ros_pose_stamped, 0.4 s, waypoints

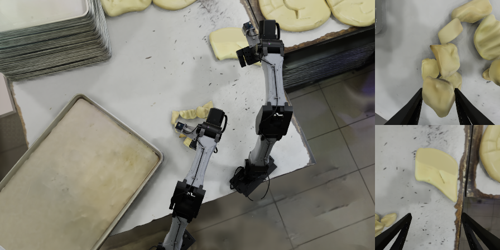R 337 -524 167, 34 -13 -93, -35 -94 0, 95. L 238 -152 55, 18 9 -98, 35 -93 -2, 57. Camera 96 46 1459, 15 -15 -98, -68 -73 0
right_pose: {position: {x: 0.3368, y: -0.5241, z: 0.1671}, orientation: {x: 0.968, y: -0.173, z: 0.180, w: 0.033}}
right_gripper: {position: 0.0946}
left_pose: {position: {x: 0.2381, y: -0.1516, z: 0.0553}, orientation: {x: -0.979, y: -0.178, z: -0.099, w: 0.027}}
left_gripper: {position: 0.0569}

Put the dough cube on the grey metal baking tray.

right_pose: {position: {x: 0.3366, y: -0.5243, z: 0.1671}, orientation: {x: 0.968, y: -0.173, z: 0.179, w: 0.034}}
left_pose: {position: {x: 0.2311, y: -0.1399, z: 0.1293}, orientation: {x: -0.979, y: -0.178, z: -0.099, w: 0.026}}
left_gripper: {position: 0.0554}
